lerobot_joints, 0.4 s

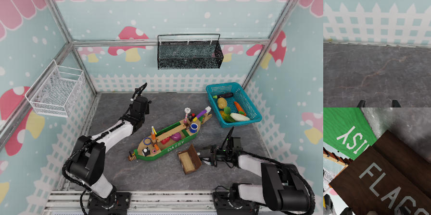R joints -1 76 17 0 -67 76, 206 -156 81, 22 91 -35, -72 -9 -69, 44. L joints -25 94 63 4 -28 -11, 464 175 210, 90 10 -42, 9 -100 -4, 24. Camera -118 47 886, 63 0 -78, 0 -100 0
{"right_j1.pos": -1.4, "right_j2.pos": 75.6, "right_j3.pos": 16.8, "right_j4.pos": -0.4, "right_j5.pos": -66.6, "right_j6.pos": 75.9, "right_grip.pos": 47, "left_j1.pos": -25.3, "left_j2.pos": 94.0, "left_j3.pos": 63.0, "left_j4.pos": 3.5, "left_j5.pos": -28.4, "left_j6.pos": -11.2, "left_grip.pos": 26}

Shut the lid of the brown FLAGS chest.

{"right_j1.pos": -1.1, "right_j2.pos": 75.1, "right_j3.pos": 16.8, "right_j4.pos": 0.5, "right_j5.pos": -66.0, "right_j6.pos": 76.4, "right_grip.pos": 42, "left_j1.pos": -25.3, "left_j2.pos": 94.0, "left_j3.pos": 63.0, "left_j4.pos": 3.5, "left_j5.pos": -28.4, "left_j6.pos": -11.2, "left_grip.pos": 26}
